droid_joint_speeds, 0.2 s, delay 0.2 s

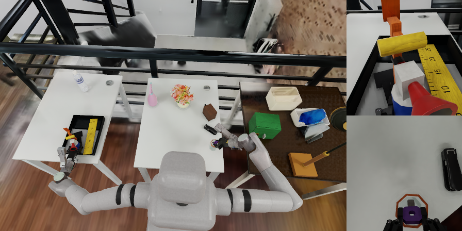R joints 12 66 -24 -112 34 46 39, 395 -235 95, 33 47 -82, 81 -58 0, 28. L joints 10 54 -16 -30 -54 -20 -53, 360 718 27, 96 6 -26, 6 -100 0, 45. Camera -130 26 1279, 52 3 -85, 5 -100 0

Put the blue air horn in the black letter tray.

[-0.02, 0.01, 0.01, 0.00, 0.01, -0.02, 0.00, 0.29, 0.01, -0.02, -0.01, -0.01, -0.02, -0.03, 0.01, 0.14]
